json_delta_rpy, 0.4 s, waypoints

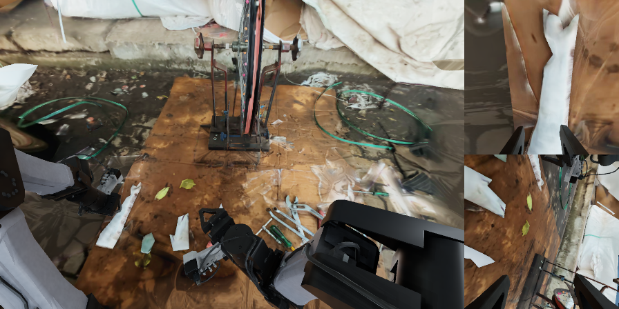R 238 70 181, 64 64 -42, 29 31 91, 71. L 327 420 50, 17 2 -98, -12 -99 -4, 38. Camera 52 5 711, 61 0 -79, 1 -100 0

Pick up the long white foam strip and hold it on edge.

{"right": {"position": {"x": 0.0, "y": 0.0, "z": 0.1}, "rotation": {"roll": 0.0, "pitch": 0.0, "yaw": -0.1}, "grip": 0.76}, "left": {"position": {"x": -23.6, "y": -9.9, "z": -37.1}, "rotation": {"roll": -2.5, "pitch": 5.9, "yaw": 0.3}, "grip": 0.76}}
